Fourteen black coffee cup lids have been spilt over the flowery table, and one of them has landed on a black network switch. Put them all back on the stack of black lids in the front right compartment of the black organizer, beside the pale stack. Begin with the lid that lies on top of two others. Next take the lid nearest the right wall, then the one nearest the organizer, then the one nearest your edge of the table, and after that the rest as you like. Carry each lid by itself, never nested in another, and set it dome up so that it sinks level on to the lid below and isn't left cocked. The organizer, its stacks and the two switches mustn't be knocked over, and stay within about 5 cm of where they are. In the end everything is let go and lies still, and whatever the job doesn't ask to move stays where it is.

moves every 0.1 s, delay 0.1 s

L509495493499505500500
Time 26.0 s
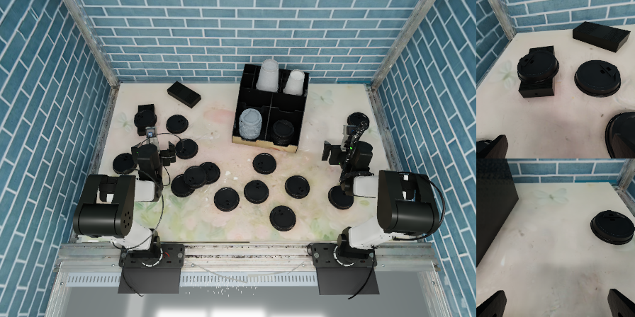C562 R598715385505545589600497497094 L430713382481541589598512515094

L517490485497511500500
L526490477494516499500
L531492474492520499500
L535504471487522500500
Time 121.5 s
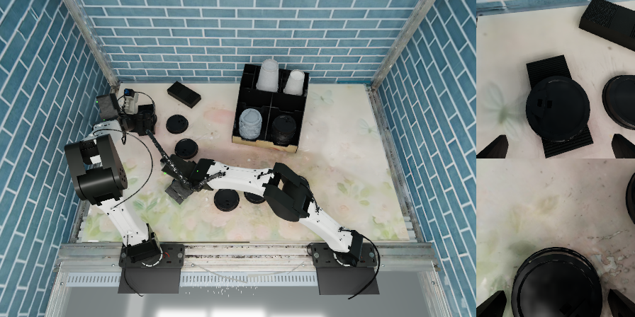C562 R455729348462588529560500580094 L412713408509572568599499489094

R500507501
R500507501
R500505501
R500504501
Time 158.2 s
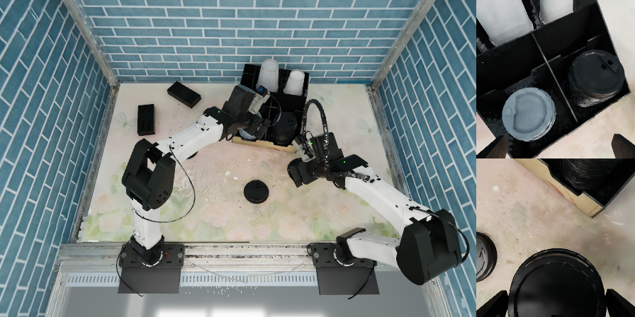C562 R558708356476587543588501548089 L518693394546569555577499437094

R498482517500501499500 L456499497505491497500
R498483517 L457500496505491497500
R498482519 L458501495504491498500
R499483521 L458501495505491498500
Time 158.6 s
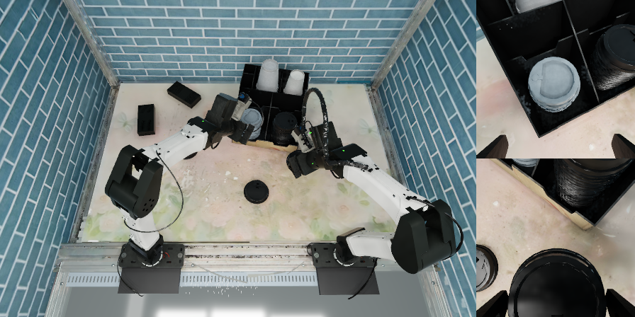C562 R558705362477587543588501547089 L505698391541570559582499443094

R499484521500501500500 L458501495505491498500
R498485520 L457503494504491498500
R498485520 L457503495504491498500
R497486521500501500500 L458504495504491499500
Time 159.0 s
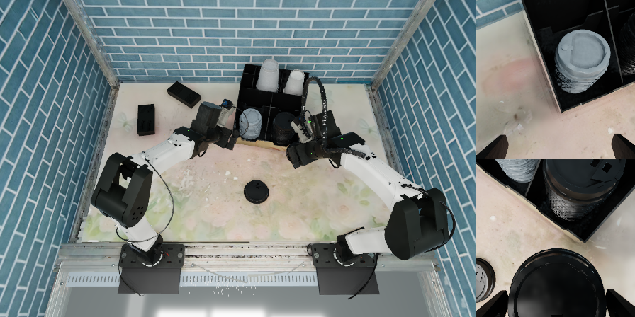C562 R557702368477588543589501546089 L493702389537570562586499449094

R498486522 L458505494504492499500
R498487522 L459506493504492499500
R498488522 L458506493504493499500
R498488521501501500500 L459507492504493499500
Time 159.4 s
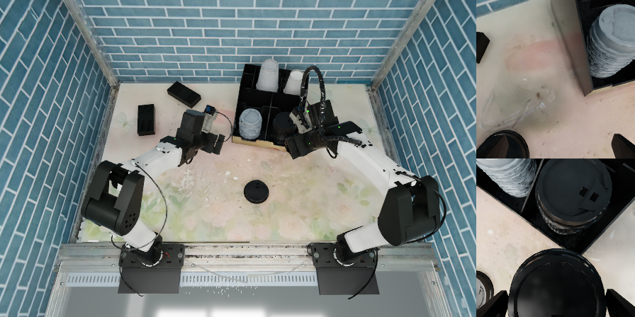C562 R556700375478588543589501545089 L480707387530570565591499458094

R497489521 L460508491503494500500
R498490514 L473503494503496500500
R499490515 L475504494503497500500
R499491514 L476505493503497500500
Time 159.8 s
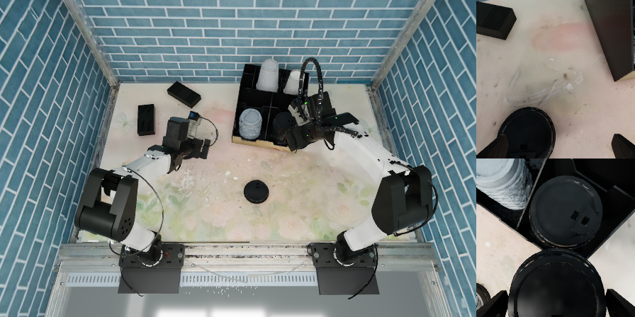C562 R556699381478588543590501544089 L468711384524571567594500467094

R499491515 L474507491502497500500
R499492513 L477508492501497500500
R499492510500501500500 L483505494501498500500
R499491509 L487505494
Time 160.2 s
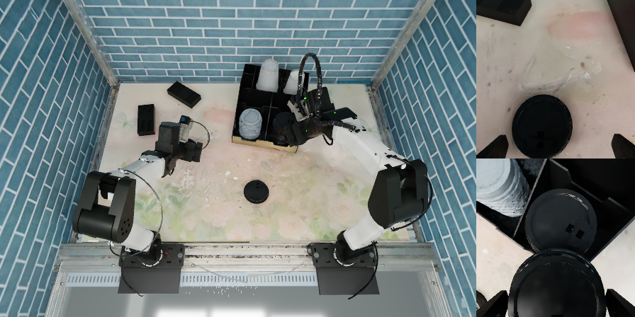C562 R555699385478588543590500544089 L460715382520571567596500472094

R499491508 L489505494501499500500
R500492506 L490504494
R500493506 L491503495501499500500
R501493506 L491503495
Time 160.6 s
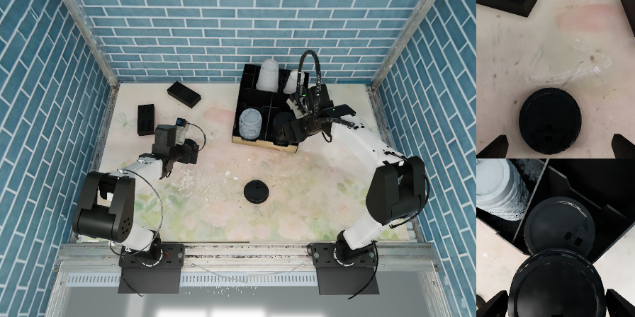C562 R555698387478588543590500544089 L457717381519572567596500474094

R500492506 L492504495500500500500
R500492506 L491505495
R500492505 L493504495
R500493504 L496504495
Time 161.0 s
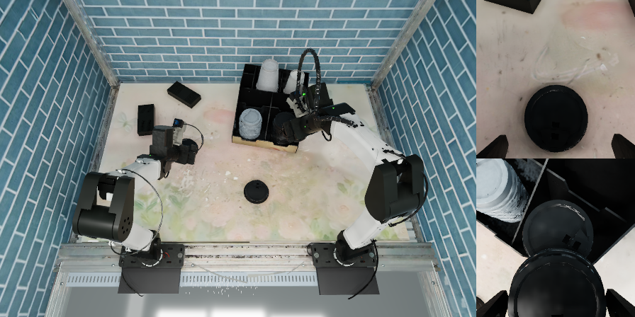C562 R555698388479588543590500544089 L454718381518572567597499475094

R501493502 L498503495
R501493502 L499502495
R501493502 L499502495
R501493502 L498502495
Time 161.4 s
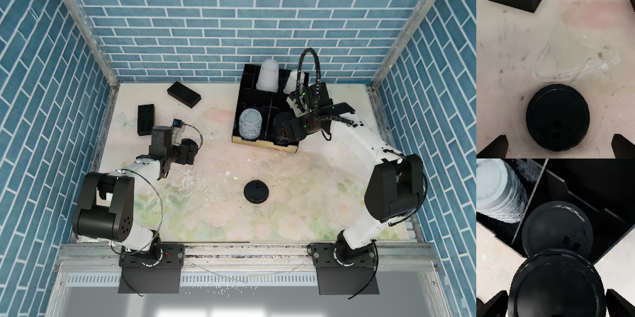C562 R555698388479588543590500544089 L454718381518572567597499475094

R500494502 L498501496
R500496501 L499498499
L500496500
L500496501
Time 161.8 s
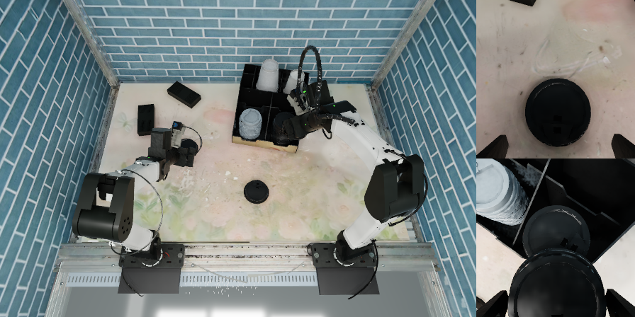C562 R555696388479587544590500543089 L454719380518573566597499474094

hold
hold
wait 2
R495501510 L504499514503502500500
R491503519499501500500 L508498529507504499500
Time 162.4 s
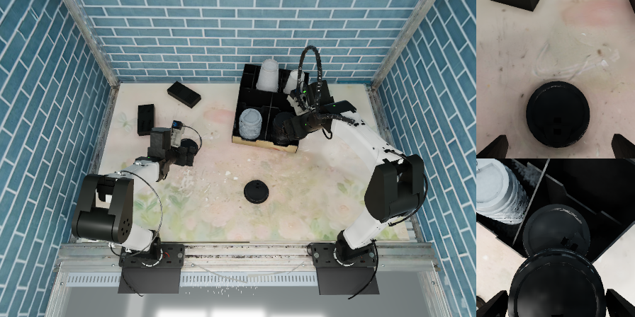C562 R555696389479588543590500543089 L454718380519572567596500474094

R491504519 L508498531507504499500
R487504523501501500500 L506505529505503500500
R484502527503501501500 L504510524503502500500
R485499527504501501500 L503512520
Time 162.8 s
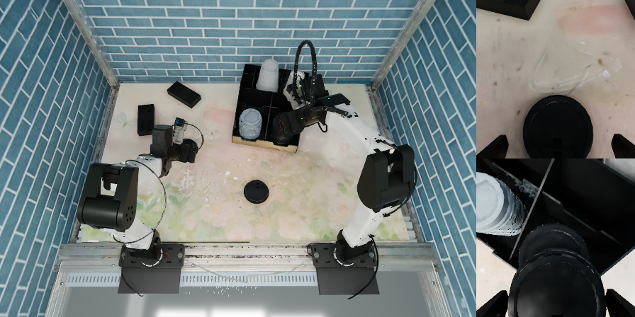C562 R552698396479588543590501543089 L455721386521570569596500471094

R487505519 L502518512499501500500
R491511512502500500500 L501518506499501500500
R494513506500500499500 L501517504498500500500
R496514502 L500518501497500500500
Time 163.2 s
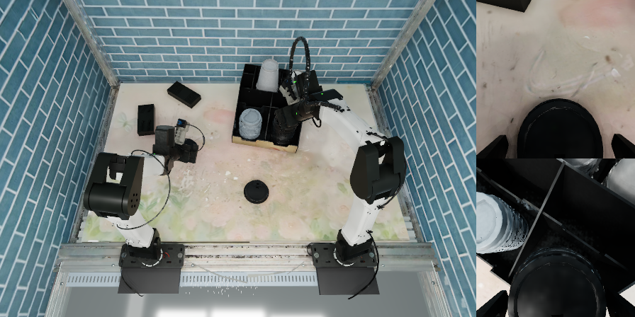C562 R550700401478587544590501543089 L456726388521571567595500470094

R497508500 L501514499
R497504500 L501511500
R498504499 L500508499
R498505497 L500509499
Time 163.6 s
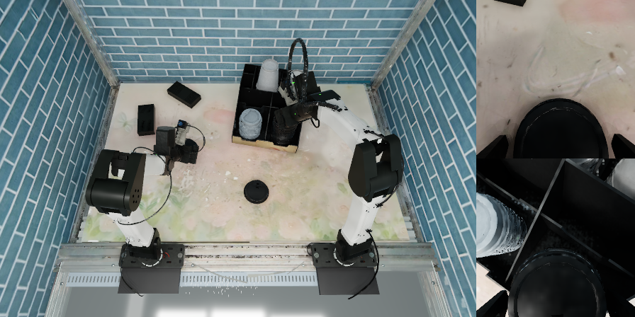C562 R549702402478587544590501543089 L456728388521571567595500470094

R498505497 L501509499
R498505497 L501509498
R499503498500500499514 L500508498498500500495
R499499500500501500506 L500504499499500500495
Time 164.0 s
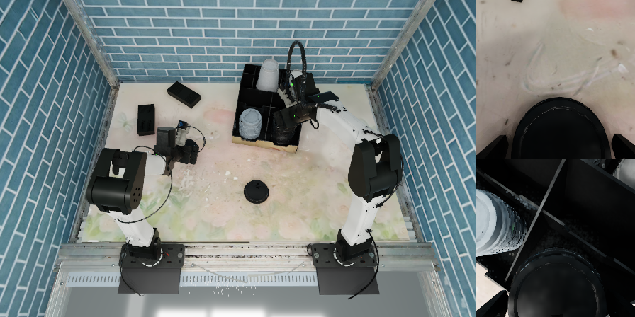C562 R549704402478588543590501543089 L456730388521572566595500470093

R500498501 L501502500500500500495
R500498500 L500501500500500500495
L500501500499500500495
L500501499499500500495
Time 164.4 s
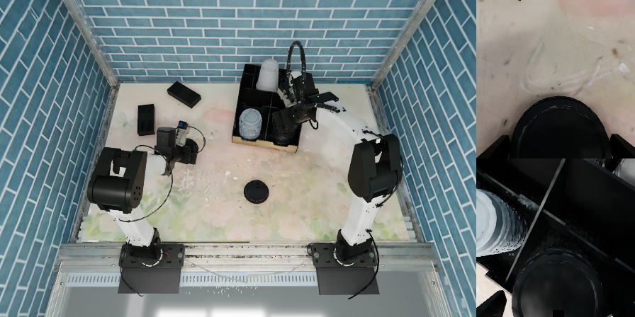C562 R549704402479588543590501543094 L456730388521572566595499470089

R499493501 L501486500501500500508
R499488502 L501471501
R499486502 L501465501502500500500
R499477502 L508453504504502500500
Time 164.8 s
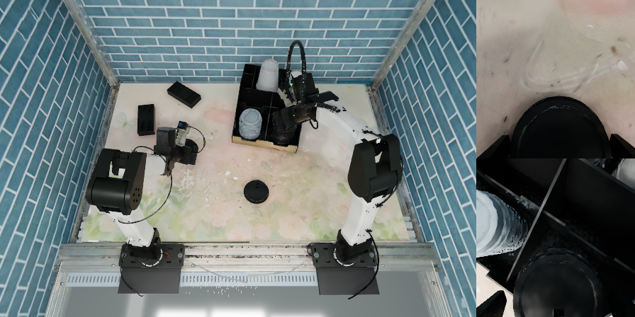C562 R548702402478587544590501543094 L456728387521573565595499470089

R500472499500500500500 L514448506505504500500
R508461493502503500500 L522451504503506500500
R515454487504507501500 L530454501501508500500
R525458479505509502500 L535460499500509500500
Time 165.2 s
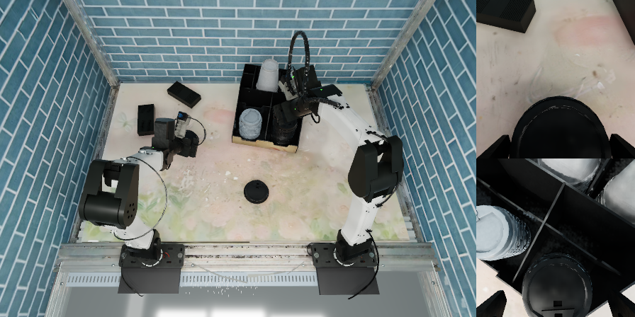C562 R549694402479586546591501541094 L460714389525569568594500466089

R532462477506510502500 L536463498500509500500
R536483474503510501500 L537471497499509500500
R539502476500511500500 L538476498498509501500
R537514477499511500500 L539479499498509501500
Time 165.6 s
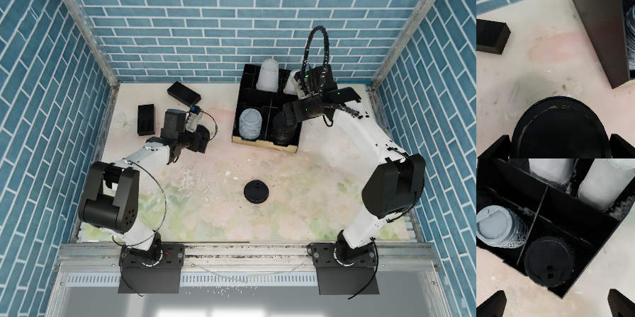C562 R556685395481583552594500534094 L470708389531570564590500457089

R535514479500510500500 L540483501497508501500
R533510481502510501500 L539486501497507502500
R533507483504510501500 L539486500497507502500
R533508483504510501500 L540483500498507501500
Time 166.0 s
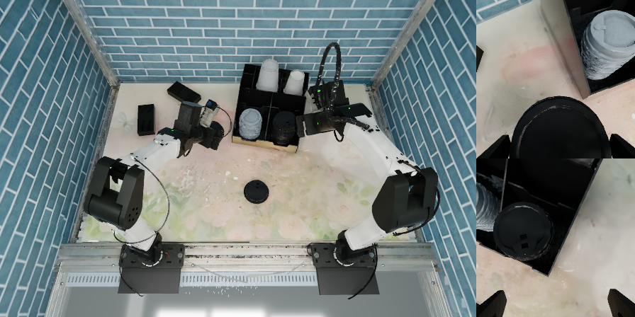C562 R568692385487585551597501523094 L485703390538572558584499446089

R532510482503510500500 L540481501499507501500
R532512482502509500500 L540483501499507501500
R532514482502509500500 L541485501499507501500
R530518481499509500500 L538487500500506501500
